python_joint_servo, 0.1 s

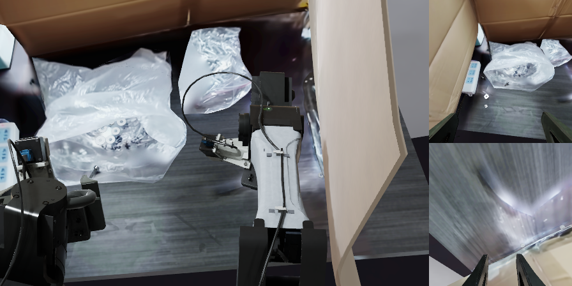R joints -13 98 75 -57 4 -76, 337 -237 109, 16 -10 -98, 87 -45 19, 33. L joints -23 53 64 -48 -20 -12, 278 93 305, 83 1 -56, 0 -100 -3, 92. Camera -93 -66 1059, 47 -8 -88, -18 -98 0
right.servo_j([-0.221, 1.705, 1.304, -0.988, 0.065, -1.319])
right.gripper.move(0.033)
left.servo_j([-0.404, 0.930, 1.124, -0.830, -0.346, -0.207])
left.gripper.move(0.092)

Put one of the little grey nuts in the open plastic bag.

right.servo_j([-0.222, 1.914, 1.410, -0.933, 0.295, -1.651])
right.gripper.move(0.034)
